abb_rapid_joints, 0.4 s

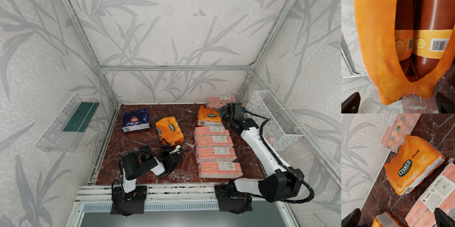R joints 10 76 72 -38 12 67, 382 -275 267, 75 -7 -65, -60 -49 -64, 92. L joints -63 108 29 42 -71 55, 284 103 75, 96 20 -20, -19 -6 -98, 92. Camera -116 57 901, 64 0 -77, -1 -100 -1
T_ROB_R: MoveAbsJ [9.9,75.5,71.7,-37.7,11.8,67.3], vmax, fine, tool0;
T_ROB_R: g_MoveTo 91.6;
T_ROB_L: MoveAbsJ [-63.0,107.6,29.0,42.1,-70.9,54.6], vmax, fine, tool0;
T_ROB_L: g_MoveTo 92.3;

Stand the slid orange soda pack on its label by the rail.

T_ROB_R: MoveAbsJ [27.1,77.1,67.6,-36.9,26.3,53.1], vmax, fine, tool0;
T_ROB_R: g_MoveTo 92.7;
T_ROB_L: MoveAbsJ [-63.0,88.9,28.3,9.5,-72.3,36.1], vmax, fine, tool0;
T_ROB_L: g_MoveTo 92.8;
